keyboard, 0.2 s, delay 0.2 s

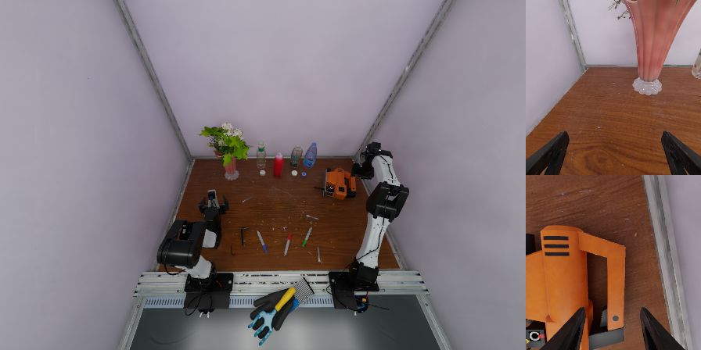R 547 784 630, 8 96 28, 97 0 -25, 55. L -244 776 474, -22 18 96, 98 7 21, 91. Camera 895, 1 78 63, 100 -1 0

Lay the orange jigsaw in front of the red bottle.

R> f1 x1
